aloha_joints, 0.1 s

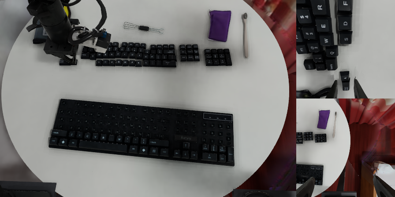R joints -13 79 98 -84 -7 -10, 280 -354 295, 45 2 -89, -1 -100 -3, 92. L joints -15 119 90 -62 0 76, 376 212 36, -2 1 -100, -100 1 2, 24. Camera 26 -13 535, 42 3 -91, 3 -100 -2
[-0.261, 2.083, 1.573, -1.089, 0.000, 1.325, 0.26, -0.230, 1.370, 1.713, -1.465, -0.114, -0.182, 1.00]

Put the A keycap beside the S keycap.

[-0.247, 2.080, 1.559, -1.078, 0.004, 1.347, 0.26, -0.230, 1.370, 1.713, -1.465, -0.114, -0.182, 1.00]
